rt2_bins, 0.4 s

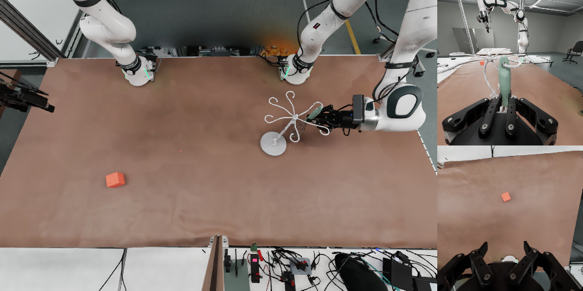R 531 -557 463, -10 3 -99, -4 -100 -3, 90. L 447 430 248, -23 -91 -33, -97 24 1, 17. Camera 823 30 933, -34 -2 -94, 0 100 -1

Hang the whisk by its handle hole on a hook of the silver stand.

0 128 128 128 128 128 128 0 128 128 128 128 129 128 95
